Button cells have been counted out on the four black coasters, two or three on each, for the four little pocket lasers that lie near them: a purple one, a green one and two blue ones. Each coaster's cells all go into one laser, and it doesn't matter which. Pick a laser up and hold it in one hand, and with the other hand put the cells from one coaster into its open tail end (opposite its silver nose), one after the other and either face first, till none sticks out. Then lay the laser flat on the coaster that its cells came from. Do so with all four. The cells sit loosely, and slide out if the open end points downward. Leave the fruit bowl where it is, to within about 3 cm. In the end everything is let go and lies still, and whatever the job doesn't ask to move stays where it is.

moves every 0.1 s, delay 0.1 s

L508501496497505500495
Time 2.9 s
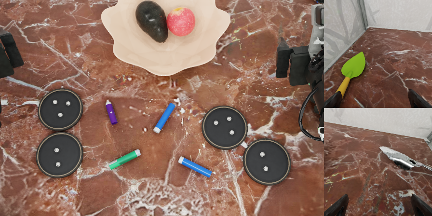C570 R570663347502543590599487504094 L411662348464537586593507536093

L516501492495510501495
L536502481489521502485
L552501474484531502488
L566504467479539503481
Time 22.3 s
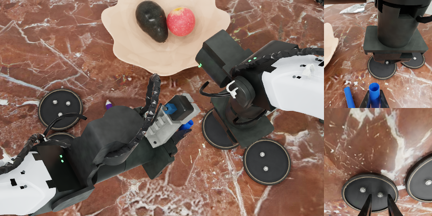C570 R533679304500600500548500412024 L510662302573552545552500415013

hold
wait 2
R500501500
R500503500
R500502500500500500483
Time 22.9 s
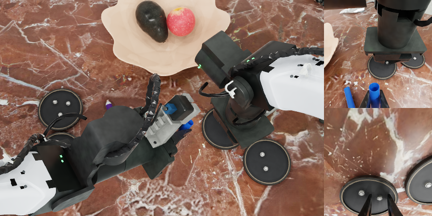C570 R534679304501600500548500412024 L510662302573552545552500415013

R500501500500500500483
R501501499499500500493
R501501498
R501494498
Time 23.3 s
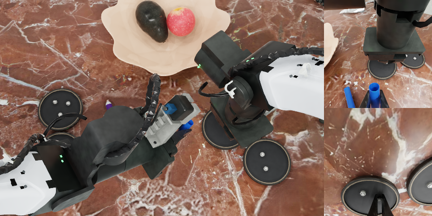C570 R533679304500600501548501412006 L510662302573552545552500415013

R501486498
R495465498496500505508
R487444500494500510500
R470425502489499523500
R461417499483498533500
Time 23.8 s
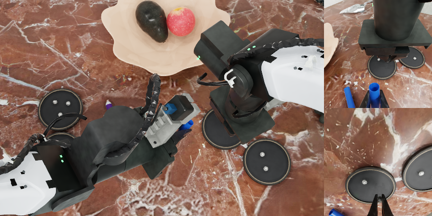C570 R530669306494600496547500412006 L510662302573552545552500415013

R462429491480497533500
R464443483480495530500
R465471476483495523500
R465493475486496518500
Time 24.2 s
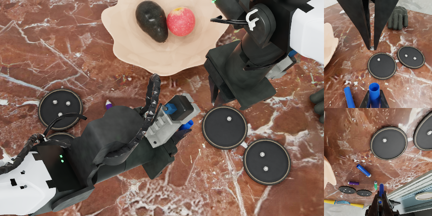C570 R520651307467593484547501412006 L510662302573552545552500415013

R470505479491497512500
R474510483494498509500
R481505492497499507500
R487499498499500506500
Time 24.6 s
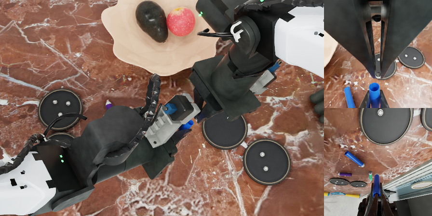C570 R514655301462589476550497413006 L510662302573552545552500415013

R490496500499501506500
R492495499499500505500
R493495498499500505500
R493495497499500505500
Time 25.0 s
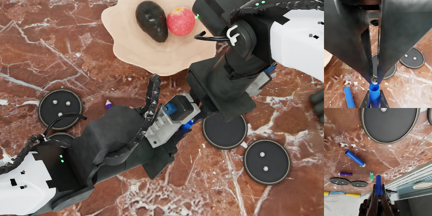C570 R513655302461589476549498413006 L510662302573552545552500415013

R494496498499500504500
R496496498
R497496499
R499497499
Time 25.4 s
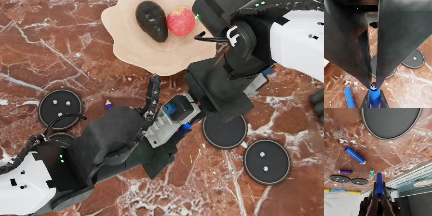C570 R512654301458587475549499413006 L510662302573552545552500415013

R500497500
R500498500
R500498500
R500498500
R500498501
R501498501
R501498501
R501498501
hold
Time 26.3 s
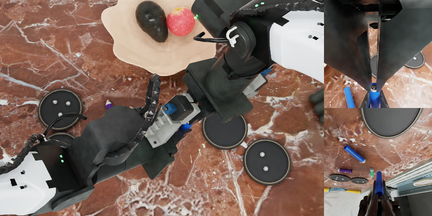C570 R512654301458587475549499413006 L510662302573552545552500415013

hold
hold
hold
R501500500500500500518
R500500500500500500518
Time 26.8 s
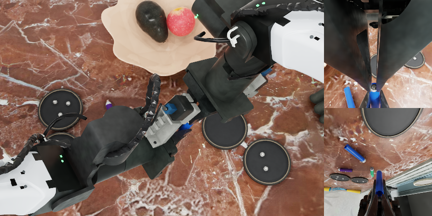C570 R512654301458587475549499413018 L510662302573552545552500415013

R500500500500500500510
hold
hold
hold
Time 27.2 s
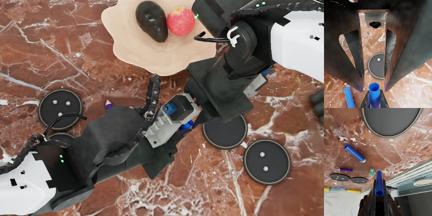C570 R512654301458587475549499413023 L510662302573552545552500415013

R507497504
R513493508
R524496514503500495500
R531500519506500491500
R536520520513499480500
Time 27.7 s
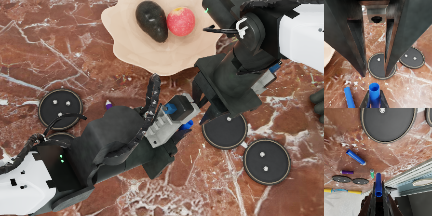C570 R519654305462590478547498412023 L510662302573552545552500415013

R540539520518499470500
R541554519521499466500
R539562519521500465500
R527552519517501475500
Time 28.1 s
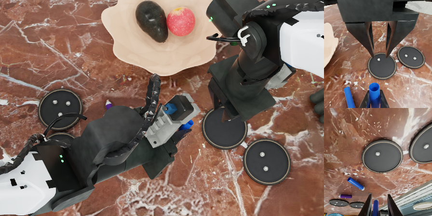C570 R529666306487599490549497413023 L510662302573552545552500415013

R516542519512502484500
R508529516508502491500
R504520512505501494500
R503515507503501495500
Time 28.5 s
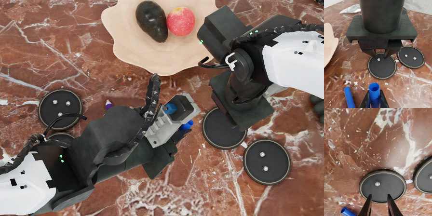C570 R532674311497600500548501412023 L510662302573552545552500415013

R503515504501501496500
R504516501500501496500
R505517499499500495500
R506516498499500495500
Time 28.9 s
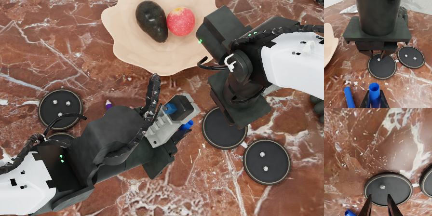C570 R531675311497600501548503412023 L510662302573552545552500415013

R506515498499500495500
R506514498499500495500
R505513498499500495500
R505512499499500496500
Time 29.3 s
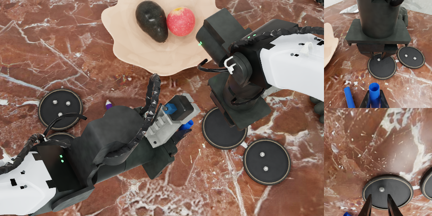C570 R531676311497600501548503412023 L510662302573552545552500415013

R505512498499500495500
R505512498499500495500
R505512498499500495500
R505510498499500496500
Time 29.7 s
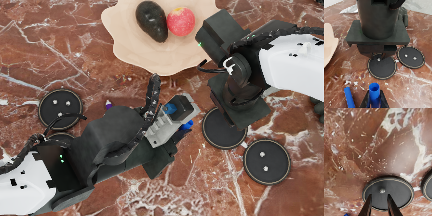C570 R532678311499600501548501412023 L510662302573552545552500415013

R503505499
R501501500
hold
hold
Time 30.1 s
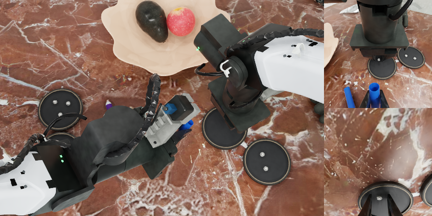C570 R533679311501600500548500412023 L510662302573552545552500415013

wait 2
R500501500
R500503500
R500502500499500500484
R500501500499500500484
R501501498499500500492
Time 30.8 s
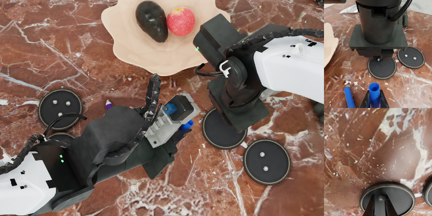C570 R532679312500600501548501412007 L510662302573552545552500415013

R502501497
R502494497
R502487498
R496466495495500504508
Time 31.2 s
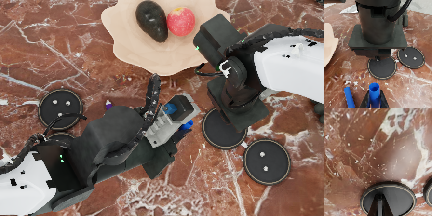C570 R533679311501600501548500412006 L510662302573552545552500415013

R489445493493500510500
R474426490488499523500
R464416482483498532500
R464427476480497533500
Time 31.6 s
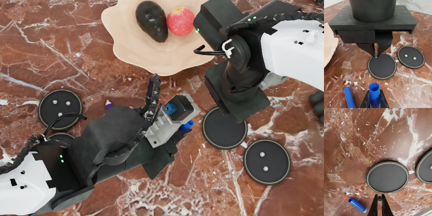C570 R526663311486599493547501412006 L510662302573552545552500415013

R465441471480496531500
R467468469483496524500
R467486471488497519500
R472497479494499514500
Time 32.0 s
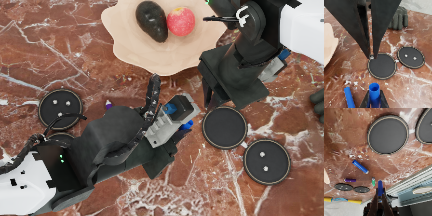C570 R518653305466591478549497413006 L510662302573552545552500415013

R476504483496499510500
R483499492499500508500
R487493499501501507500
R490492500500501507500
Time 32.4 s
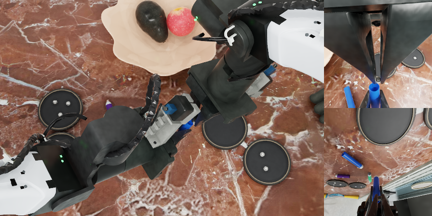C570 R514656302463589475550496413006 L510662302573553544552500415013

R492492499500500506500
R492492498500500506500
R493492498500500506500
R494493498500500505500
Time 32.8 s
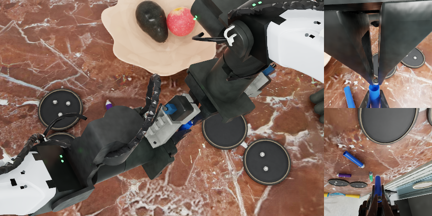C570 R513656301462589475549496413006 L510662302572553544552500415013

R495493499500500504500
R497494499
R499496500
R501497500
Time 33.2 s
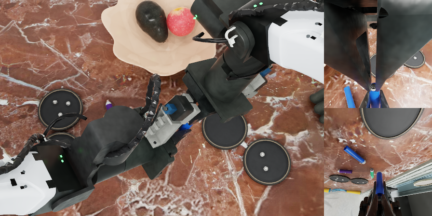C570 R512654301458587475549499413006 L510662302573552545552500415013

hold
hold
hold
hold
R501500500500500499518
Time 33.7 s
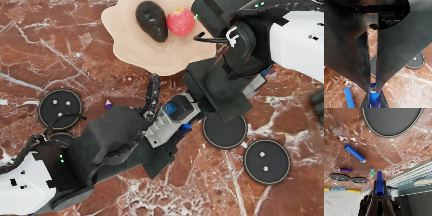C570 R512654301457587475549499413006 L510662302573552545552500415013

R501500500500500499518
R501500501500500499510
hold
hold
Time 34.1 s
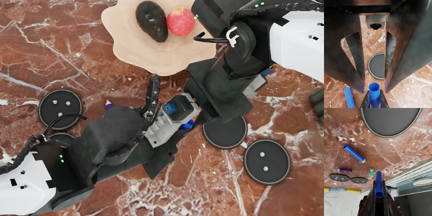C570 R512654301458587474549498413023 L510662302573552545552500415013

hold
R506496506
R512493510
R519489513
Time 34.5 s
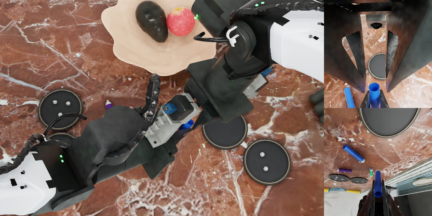C570 R512653301458587474549498413023 L510662302573552545552500415013

R523488515
R518492509
R510496503
R505500498500497500500
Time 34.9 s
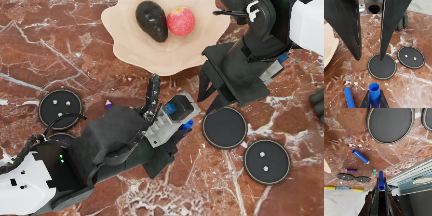C570 R518650306457587476547499412023 L510662302573552545552500415013

R502501498
hold
hold
R510499506502499497500
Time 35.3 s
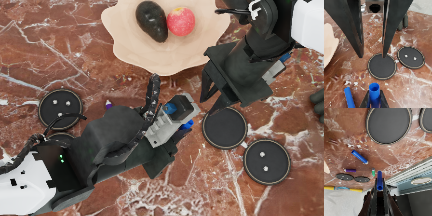C570 R519650305458587475549499413023 L510662302573552545552500415013

R519498512503501494500
R539493526506502488500 L505495496498500504500
R556490539509504483500 L510489493496501507500
R570490546511504478500 L523472487492501514500
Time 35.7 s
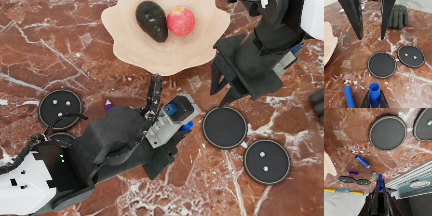C570 R527646312464591482546502411023 L511662301571556543551500414013

R577493547510504474500 L531458483489500519500
R578498544508503472500 L530458480486499524500
R577499543507502472500 L519474479484498529500
R563501534505501477500 L502511487482497535500
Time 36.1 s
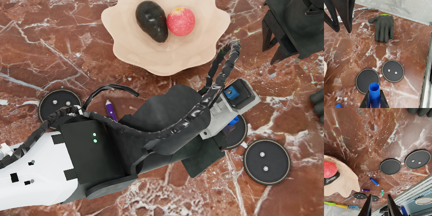C570 R550641328484599497540504408023 L530640296568564536547499412013

R549502526504500481500 L491533492481497538500
R529505513501499487500 L483550503482498536500
R515506507499499492500 L483555512483499533500
R507507504498499495500 L482561521483500531500
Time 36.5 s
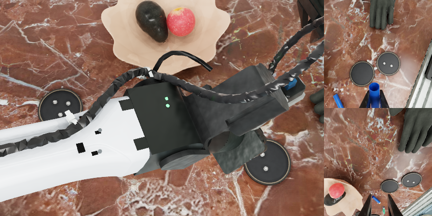C570 R561640333497600501540502408023 L532652298540589523549500413013

R505507504498500496500 L485564526483501531500
R504508504499500497500 L490561521483502529500
R503508504499500497500 L493557516484503528500
R502507504 L492543505486503523500
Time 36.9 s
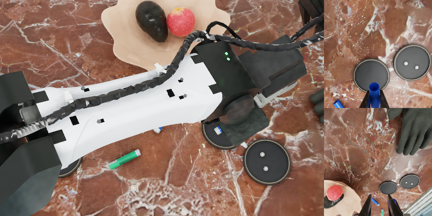C570 R562641333499600500540501408023 L533670308518598513550502413013

R501505504 L490530499488503519500
R501502503 L484514493491502514500
R500500502 L484505493493501510500
L483502493495500507500
